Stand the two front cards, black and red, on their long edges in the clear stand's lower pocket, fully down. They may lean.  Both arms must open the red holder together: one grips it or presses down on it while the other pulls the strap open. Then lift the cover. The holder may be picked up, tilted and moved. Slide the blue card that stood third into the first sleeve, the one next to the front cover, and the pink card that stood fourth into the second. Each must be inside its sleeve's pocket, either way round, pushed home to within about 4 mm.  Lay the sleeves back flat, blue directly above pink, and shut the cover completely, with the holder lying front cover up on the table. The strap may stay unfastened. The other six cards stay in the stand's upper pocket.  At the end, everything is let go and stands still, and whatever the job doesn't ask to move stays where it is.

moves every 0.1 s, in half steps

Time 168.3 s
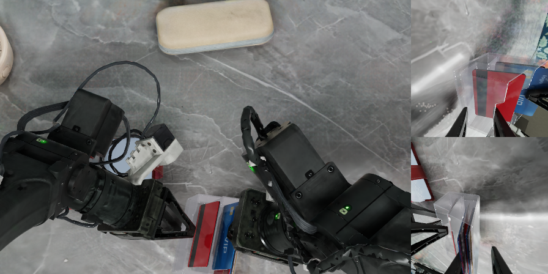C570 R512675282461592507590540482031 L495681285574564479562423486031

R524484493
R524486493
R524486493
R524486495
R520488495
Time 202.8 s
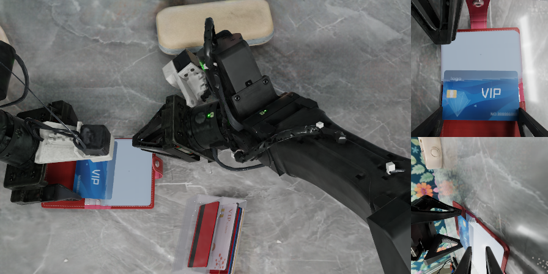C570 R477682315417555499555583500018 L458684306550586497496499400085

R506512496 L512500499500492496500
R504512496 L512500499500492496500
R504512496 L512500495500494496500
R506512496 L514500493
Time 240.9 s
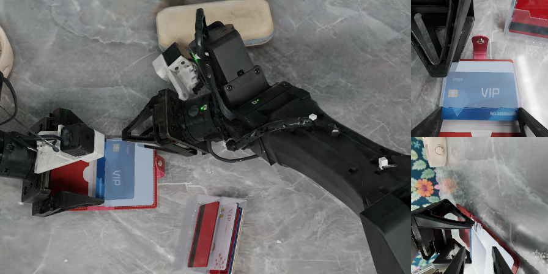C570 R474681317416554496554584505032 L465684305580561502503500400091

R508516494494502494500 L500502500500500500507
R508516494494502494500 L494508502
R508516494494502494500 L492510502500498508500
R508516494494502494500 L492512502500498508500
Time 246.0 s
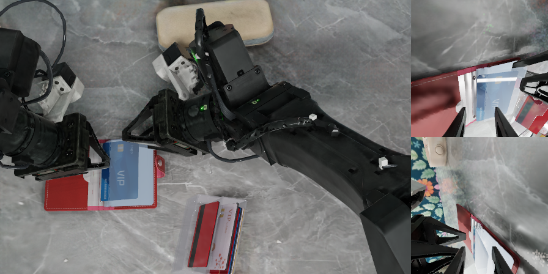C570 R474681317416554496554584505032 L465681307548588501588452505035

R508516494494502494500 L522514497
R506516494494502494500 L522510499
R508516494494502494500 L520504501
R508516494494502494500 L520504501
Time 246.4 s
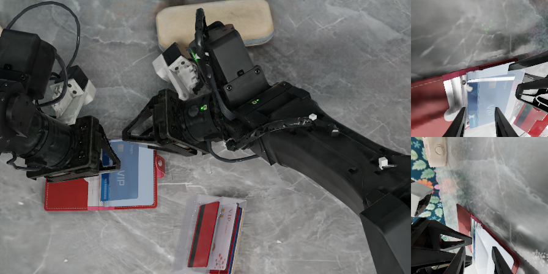C570 R474681317416554496554584505032 L468682307547588500588453504035

R508516494494502494500 L520502501
R506516494494502494500 L518502503
R506516494494502494500 L518500503
R508516494494502494500 L520500505
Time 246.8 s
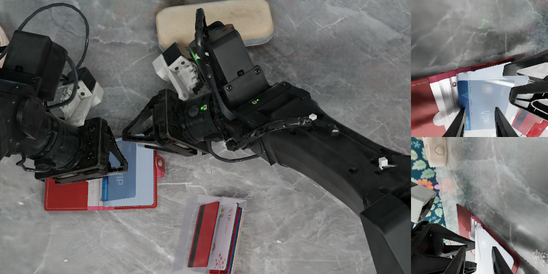C570 R474681317416554496554584505032 L470683307547588499588453505035

R508516494494502494500 L516500505
R508516494494502494500 L512500505
R508516494494502494500 L508502504
R508516494494502494500 L508502504
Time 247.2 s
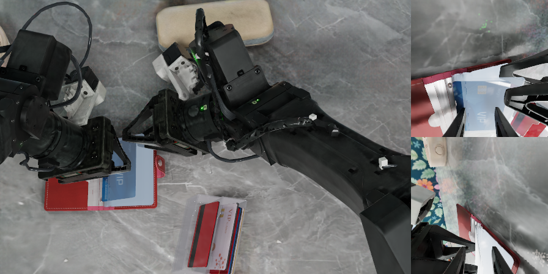C570 R474681317416554496554584505032 L471682307547588500588453505035

R506516494494502494500 L506502504
R506516494494502494500 L506502502
R508516494494502494500 L504502500
R508516496494502494500 L504502500
R508516494494502494500 L504502500
R506516494494502494500 L504502500
R506516494494502494500 L504502500
R508516494494502494500
R508516496494502494500
R508516494494502494500
R506516494494502494500
R506516494494502494500
R508516494494502494500 L496496500
R508516496494502494500 L490490499
R508516494494502494500 L480490497
R506516494494502494500 L472490496
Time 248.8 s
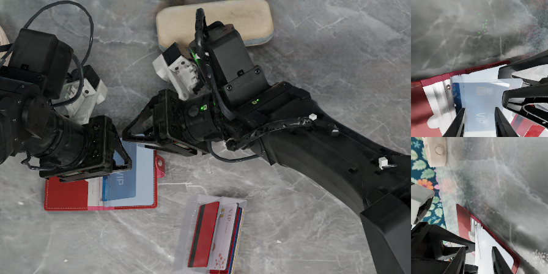C570 R474681317416555496554584505032 L472682307547588500588453504035

R506516494494502494500 L472490494
R508516494494502494500 L466492492
R508516494494502494500 L465494490
R508516494494502494500 L463494490
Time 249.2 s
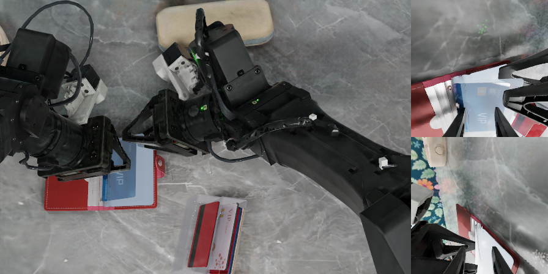C570 R474681317416555496554584505032 L471682307547588500588453502035

R508516494494502494500 L467500488
R508516494494502494500 L473504486
R506516494494502494500 L479504485
R506516494494502494500 L483506485
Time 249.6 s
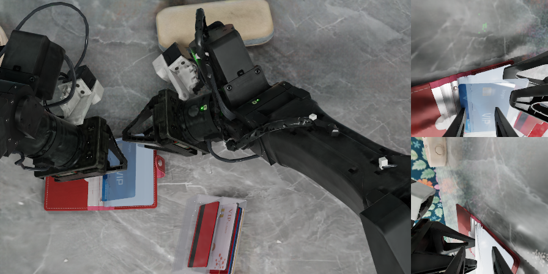C570 R474681317416555496554584505032 L470683308548588500588452502035

R508516494494502494500 L481504485
R508516496494502494500 L477504487
R508516494494502494500 L477504487
R506516494494502494500 L477504487
R506516494494502494500 L477504487
R508516494494502494500 L477504487
R508516496494502494500 L477504487
R508516494494502494500 L477504487
R506516494494502494500 L477504487
R506516494494502494500 L477504487
R508516494494502494500 L477504487
R508516496494502494500 L477504487
R508516494494502494500 L477504487
R506516494494502494500 L482498491
R506516494494502494500 L490492495
R508516494494502494500 L488486495
R508516496494502494500 L486478495
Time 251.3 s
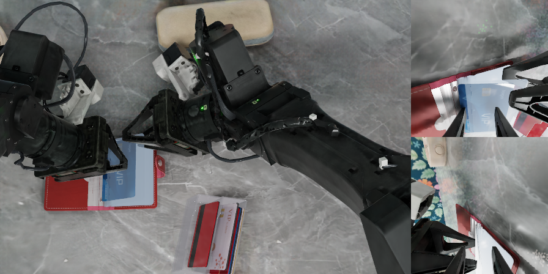C570 R474681317416555496554584505032 L470683308549587501587451502035

R508516494494502494500 L482480493
R506516494494502494500 L474482491496496504500
R506516494494502494500 L469484488496496504500
R508516494494502494500 L465484486496496504500
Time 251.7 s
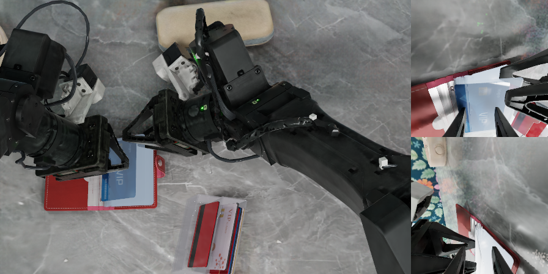C570 R474681317416554496554584505032 L471682308549587501587451502035

R508516496494502494500 L467484486
R508516496494502494500 L471484486
R506516494494502494500 L471484486
R506516494494502494500 L471484486
R506516494494502494500 L471484486
R508516496494502494500 L471484486
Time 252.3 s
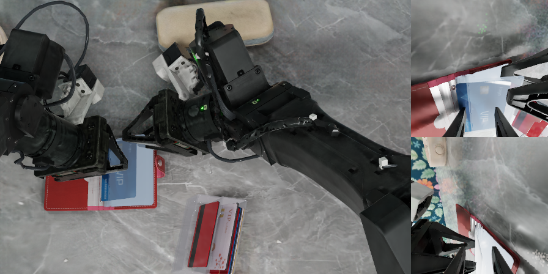C570 R474681317416554496554584505032 L470682307548587500587452502035

R508516496494502494500 L475484489
R508516494494502494500 L482484493
R506516494494502494500 L492484498
R506516494494502494500 L500488500
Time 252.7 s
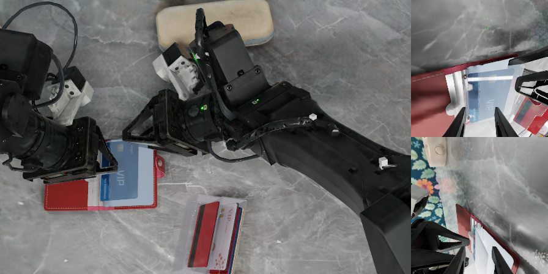C570 R474681317416554496554584505032 L467681306547588499588453504035

R508516494494502494500 L500496500
R508516496494502494500
R508516494494502494500
R506516494494502494500
R506516494494502494500
R506516494494502494500 L502506502
R508516494494502494500 L502512502
R508516496494502494500 L502516500
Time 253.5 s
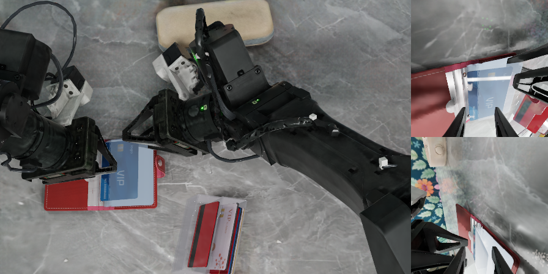C570 R474681317416554496554584505032 L467681306547588500588453504035

R508516496494502494500 L502520502
R506516494494502494500 L504518504
R506516494494502494500 L506516506
R506516494494502494500 L506518504
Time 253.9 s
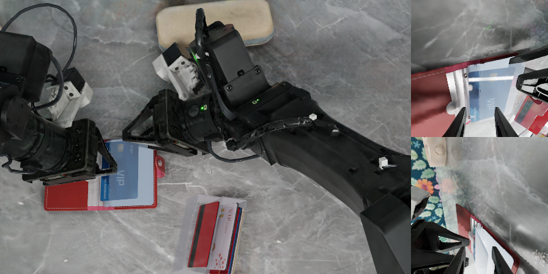C570 R474681317416554496554584505032 L467681306547588500588453504035

R508516496494502494500 L504520502
R508516496494502494500 L504520502
R508516496494502494500 L504518502
R506516494494502494500 L504516502
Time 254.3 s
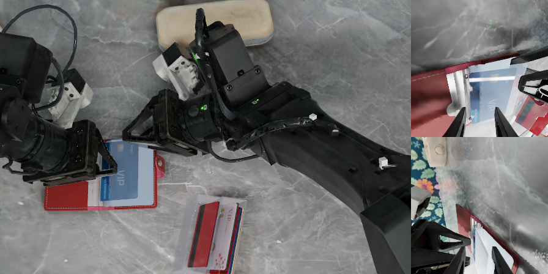C570 R474681317416554496554584505032 L467682306547588500588453504035

R506516494494502494500 L504516502
R506516494494502494500 L504516502
R508516494494502494500 L504514502
R508516496494502494500 L502514500
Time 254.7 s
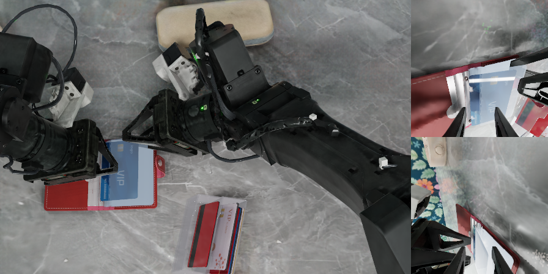C570 R474681317416554496554584505032 L467682306548588501588452503035

R508516494494502494500 L502512498
R506516494494502494500 L500508498
R506516494494502494500
R506516494494502494500
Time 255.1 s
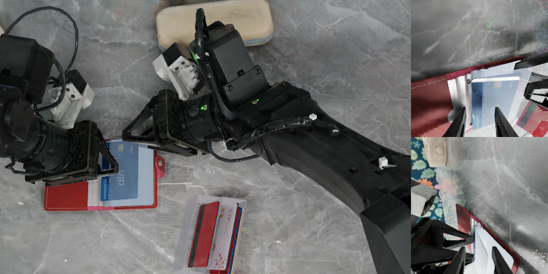C570 R474681317416554496554584505032 L467683306547588500588453504035

R508516496494502494500
R508516496494502494500
R508516496494502494500 L504502498
R506516494494502494500 L510500501
R506516494494502494500 L514500501
R506516494494502494500 L518500501
R508516494494502494500 L522500501
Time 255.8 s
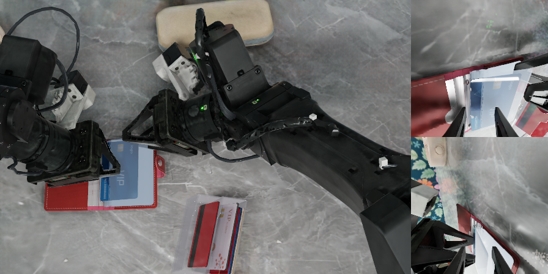C570 R474681317416554496554584505032 L468684306547588500588453505035

R508516496494502494500 L524498501
R508516496494502494500 L522498503
R506516494494502494500 L522496503
R506516494494502494500 L526496503
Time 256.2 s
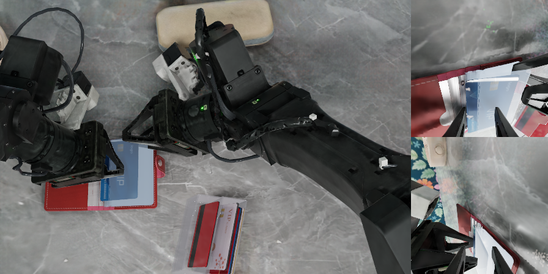C570 R474681317416554496554584505032 L469684306547589500588454506035

R506516494494502494500 L530494504
R508516496494502494500 L530494504
R508516496494502494500 L530494504504504496500
R508516496494502494500 L530494504504506494500
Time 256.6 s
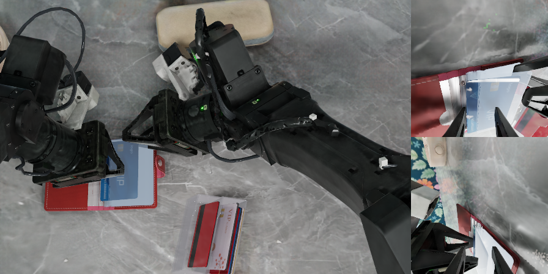C570 R474681317416554496554584505032 L469684306545589500589455507035

R506516494494502494500 L530494504504506494500
R506516494494502494500 L530494504504506494500
R506516494494502494500 L530494504504506494500
R506516494494502494500 L528494504504506494500
R508516494494502494500 L528494504504506494500
R508516496494502494500 L528494504504506494500
R508516496494502494500 L528494504504506492500
R506516494494502494500 L528494504504506492500
R506516494494502494500 L528494504504506492500
R506516494494502494500 L528494504504506492500
R508516496494502494500 L520492503504506492500
R508516496494502494500 L514492503504506492500
R508516496494502494500 L512492503504506492500
R506516494494502494500 L512490503504506492500
R506516494494502494500 L510490503504506492500
R506516494494502494500 L512490503504506492500
R506516494494502494500 L514490503504506492500
R508516496494502494500 L518490503504506492500
R508516496494502494500 L522490501504506492500
R508516496494502494500 L524490501504506492500
R506516494494502494500 L528490502504506492500
R506516494494502494500 L528490502504506492500
R506516494494502494500 L528490502502506492500
R508516496494502494500 L528490502502506492500
R508516496494502494500 L528490502504506492500
R508516496494502494500 L528490502504506492500
R506516494494502494500 L528490502504506492500
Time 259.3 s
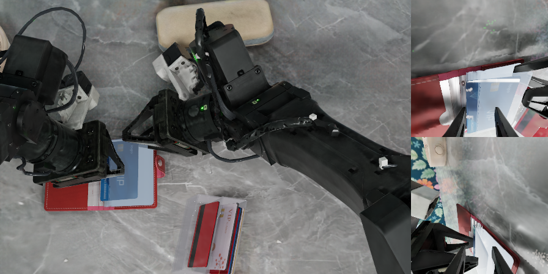C570 R474681317416554496554584505032 L469684306544590500589456507035

R506516494494502494500 L526490501502506492500
R506516494494502494500 L524490501502506494500
R506516496494502494500 L508492504
R506516496496502494500 L496492508
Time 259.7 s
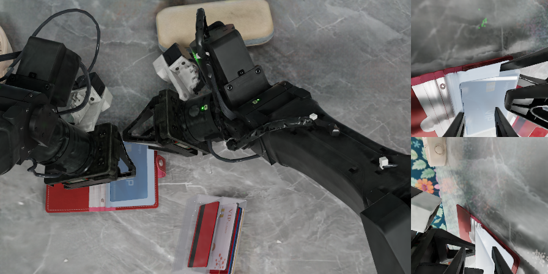C570 R474681317416554495554584504032 L473684305546589499589454504035

R506516496496502494500 L496492508
R506516496496502494500 L496492508
R506516496496502494500 L498492508
R506516496496502494500 L498492508
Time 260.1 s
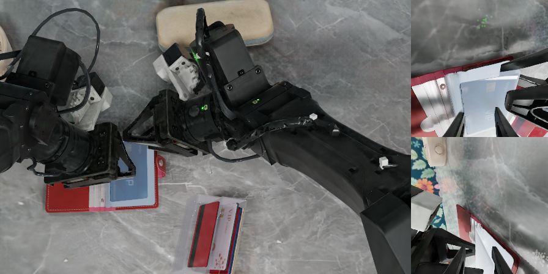C570 R474681317416554495554584504032 L473684305546589499589454505035

R506516496496502494500 L498492506
R508516496496502494500 L498494506
R506516496496502494500 L500494504
R506516496496502494500 L502494504
R506516496496502494500 L502494504
R506516496496502494500 L502494504
R506516496496502494500 L502494504
R506516496496502494500 L502494504
R506516496496502494500 L502494504
R506516496496502494500 L502494504
R508516498496502494500 L502494504
R506516496496502494500 L502494504
R506516496496502494500 L494494504
R506516496496502494500 L486492503
R506516496496502494500 L478484503
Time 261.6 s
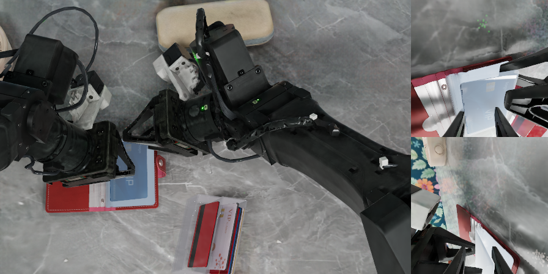C570 R474681316416554495554584504032 L472683306547588499588453504035

R506516496496502494500 L470474500
R506516496496502494500 L462468496
R506516496496502494500 L457464488
R506516496496502494500 L435466478494498500500
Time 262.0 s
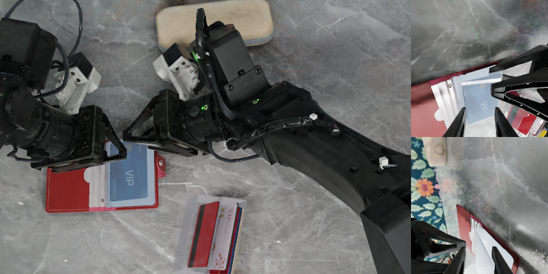C570 R474681316416554495554584504032 L471678310551586503586449501035

R506516496496502494500 L416470471490498493500
R506508498496502494500 L402472468487500487500
R504500498496502494500 L400474466487502485500
R504500498496502494500 L432484462487504489500
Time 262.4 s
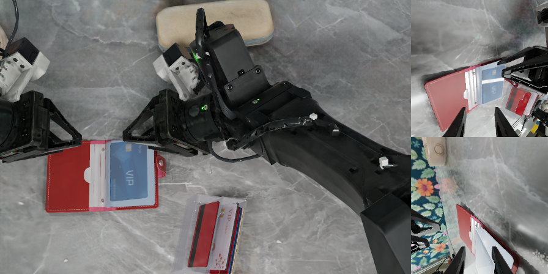C570 R475681316416555495554584504032 L455669312560580508580440501035

R504492498496502494500 L440488459485506487500
R502486500496502494500 L436488456483506483500
R500484500 L450492459483506487500
R498478502 L438498458479504485500
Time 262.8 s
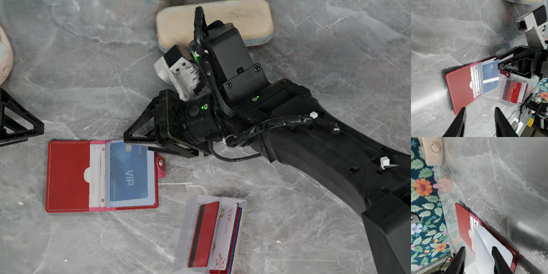C570 R475681316417556493556583502032 L446662313567574511574433497035

R494472504 L442510455475506483500
R492470506 L450516455473506482500
R486462505 L469524452473504488500
R480454507506502500500 L491528451472504494500
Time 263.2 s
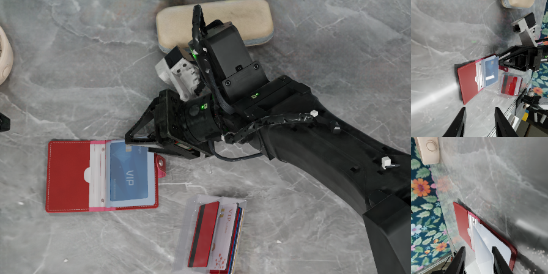C570 R475682315419558492558581499032 L437660313572569511569428496035

R473448509508502500500 L505528454472504498500
R465442508508502498500 L504530458474504499500
R461440510510500499500 L504532460474502501500
R457438512512500503500 L504532462474502501500
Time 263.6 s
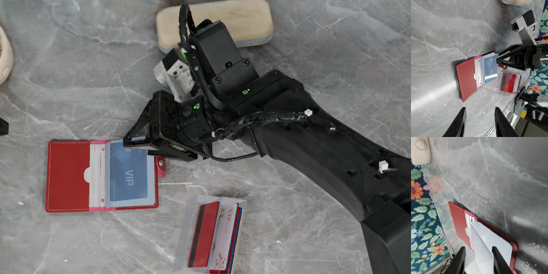C570 R475682314423563492564577496032 L437659312573568509569427497035

R459436516514498509500 L502530466476502501500
R457434518515498513500 L502528470480502501500
R453430517515498513500 L499520478486502503500
R453430517517498515500 L499512486492500504500
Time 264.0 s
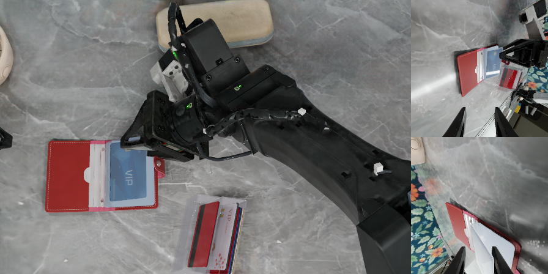C570 R474682314427567491568573495032 L438663308573568502568427503035

R449428519517496515500 L498506494
R447426519517496517500 L500504498
R447426519517496517500
R453426519519496519500
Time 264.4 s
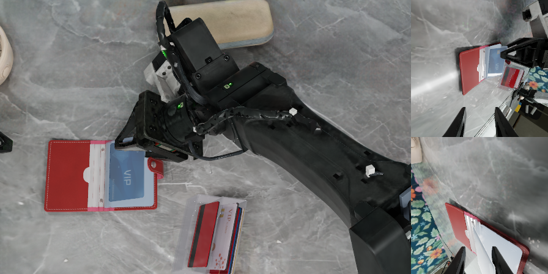C570 R472682313428569491570571495032 L438663307573569501569427504035

R457426520519498521500
R459426522519498521500
R459426522519498521500
R459426522519496521500
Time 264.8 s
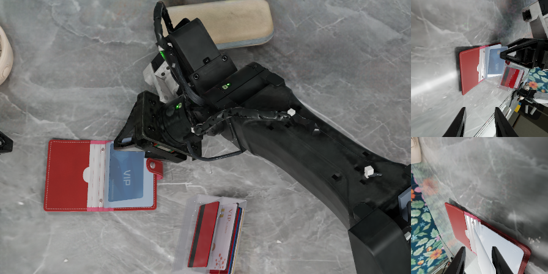C570 R472682313429569491570571495032 L438664307573569501569427505035

R459426522519496521500 L500498502
R467432524519498521500
R479448521515498517500
R489460517511500513500 L500496502
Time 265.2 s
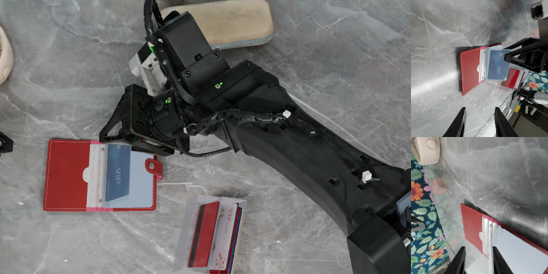C570 R468677314425566493566575499032 L438664307573569501569427505035

R493466512507500510500 L500496502
R497470510506500508500 L500496502
R500474506504500504500 L500496502
R502478504 L500496502
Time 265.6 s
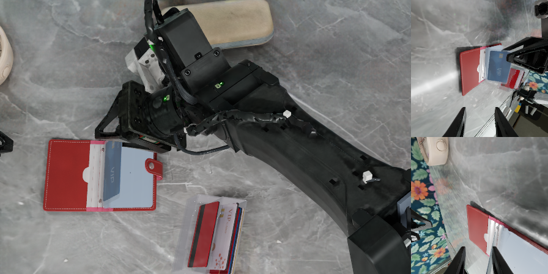C570 R466675315423564494564577501032 L438664307573569501569427505035

R500482502 L500496502
R502486502 L500496502
R502494500 L500496502
L500496502
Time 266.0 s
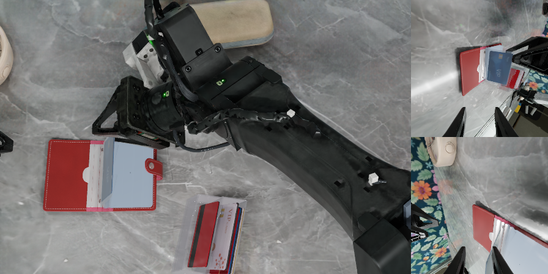C570 R466673316422563495563578502032 L438664307573569501569427505035

R502506496 L500496500
R502506496 L500496502
R502504498 L500496500
R502504500 L500496502
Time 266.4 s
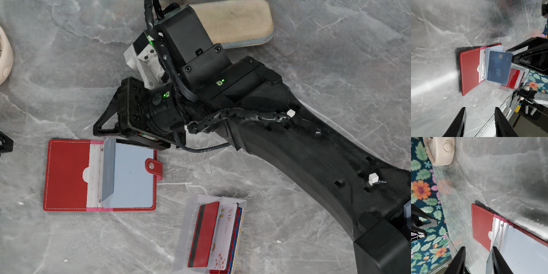C570 R466673315423563494563577501032 L438664307573569501569427505035

L500496500
L500496500
L500496502
R490502499502502498500
R480500499502504494500
R474502499503508490500
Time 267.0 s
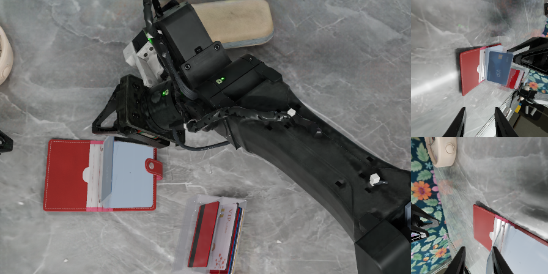C570 R466672316423563495563577502032 L438664307573569501569427504035

R468508496501510488500
R469526490497508484500
R474540493493506482500
R478556497491506481500
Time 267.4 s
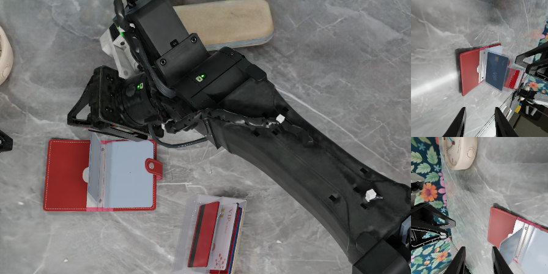C570 R459663316423564500564577505032 L438664308572569502569428504035

R484578497487506477500
R488592491487506477500
R487590489489506479500
R493580488489504483500
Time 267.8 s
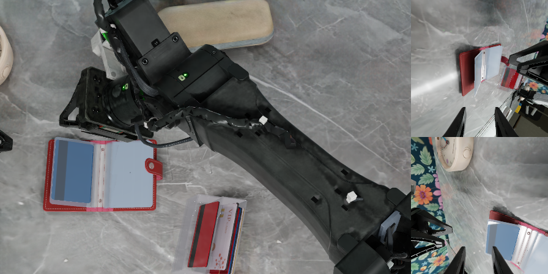C570 R457666316426568500568574504032 L438664308572569502569428504035

R490572493493504486500
R490568497495504488500
R492568498493504488500
R488572495493504488500
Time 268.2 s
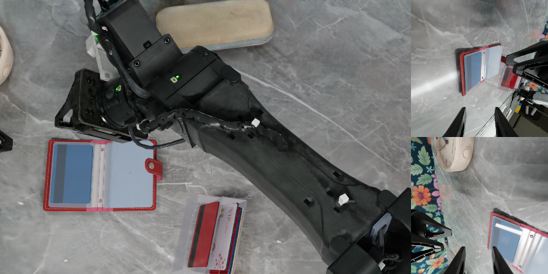C570 R455667316427568501568573505032 L438664308573569502569427504035

R486574493493504488500
R488574491493504488500
R494570492493504488500
R498566494493504490500
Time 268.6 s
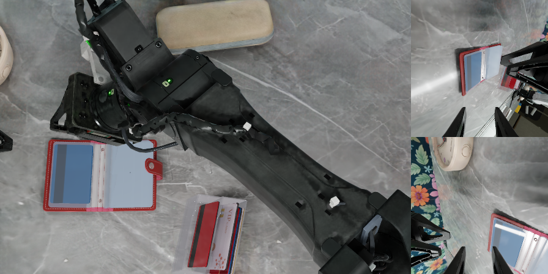C570 R454668315428569501569572505032 L438664308573569501569427504035

R500564496493504490500
R500564496493504490500
R500564496493504490500
R500558496492504492500
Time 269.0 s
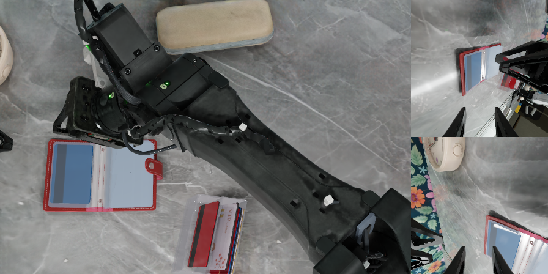C570 R454673315430571501571570502032 L438663308573569501569427504035

R498538496496502494500
R498516498
hold
hold
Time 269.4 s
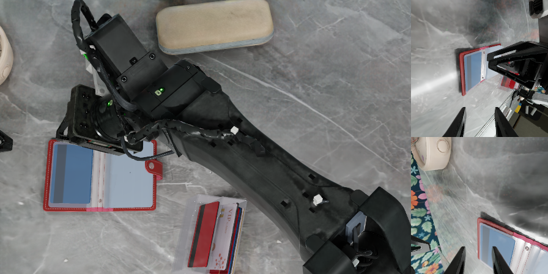C570 R454676315431573500573569501032 L438663308573569501569427504035

hold
hold
hold
hold
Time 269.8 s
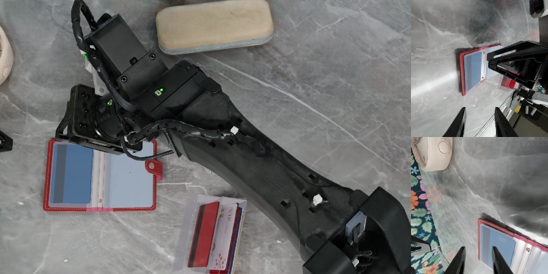C570 R454676315431572501572569501032 L438663308573569502569427504035

hold
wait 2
R500496502
R519476491500502498500
R539454480498504494500
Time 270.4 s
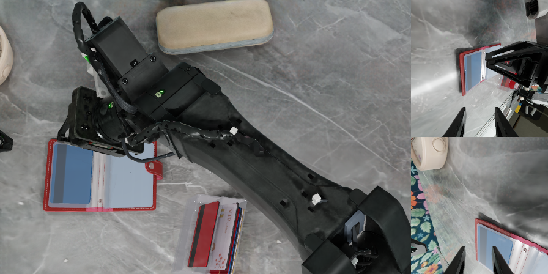C570 R455679314433574499574567500032 L438663308573569502569427504035

R552434473498504492500
R556396475504506496500 L523502491500504500500
R561382475508508496500 L543504482500508498500
R555406479506508496500 L547506481500508498500
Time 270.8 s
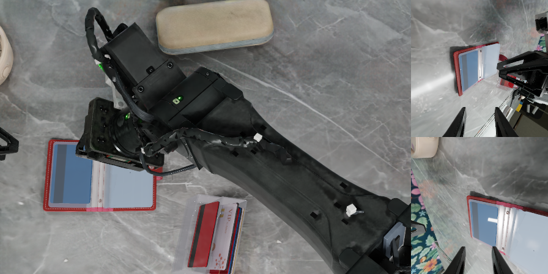C570 R463671308436577499577564498032 L441663306573569500569427501035

R559428475504508492500 L555512477498506498500
R568446470501508488500 L557518477498504498500
R562462473499508488500 L543518482
R568452474501510490500 L551516485498504498500
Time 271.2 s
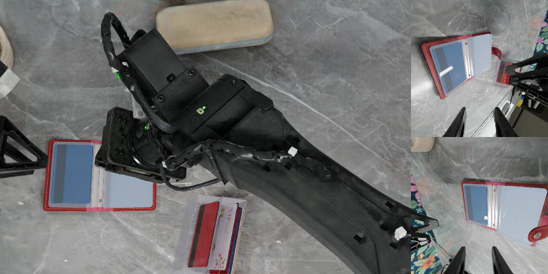C570 R470666302441581500580559496032 L450663302573568496568427498035

R574446474503510490500 L555516485498504496500
R563454480500510492500 L543518484
R567452478503510490500 L551518481498504498500
R574460472501510488500 L555518481498504498500
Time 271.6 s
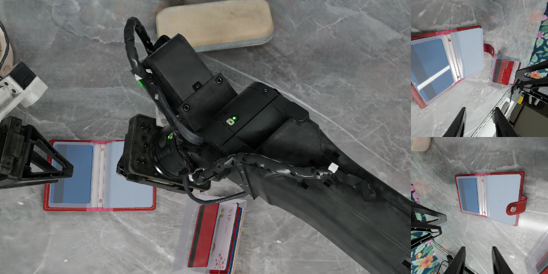C570 R478662299444583503582556494032 L457664299574567493567426496035

R566472474499510490500 L543516486
R570470474499510488500 L553516485498504496500
R576472470501512488500 L555518483498502496500
R566478474499510490500 L541518484
